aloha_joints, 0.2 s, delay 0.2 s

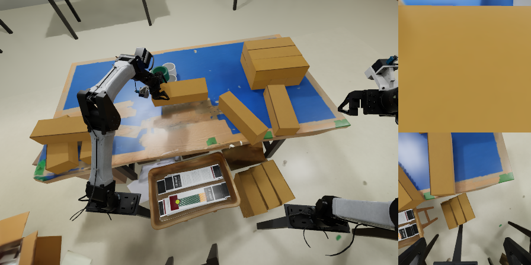R joints -12 77 98 -84 -5 -11, 278 -442 308, 47 -1 -88, -1 -100 1, 95. L joints -8 139 134 -65 26 -114, 530 245 121, 24 -48 -84, 96 22 15, 89. Camera -82 1 720, 52 8 -85, 7 -100 -5
[-0.148, 2.427, 2.343, -1.135, 0.459, -1.991, 0.94, -0.210, 1.348, 1.717, -1.462, -0.089, -0.187, 1.00]

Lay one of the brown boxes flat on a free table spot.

[-0.150, 2.460, 2.281, -1.173, 0.512, -2.016, 0.80, -0.210, 1.348, 1.717, -1.462, -0.089, -0.187, 1.00]
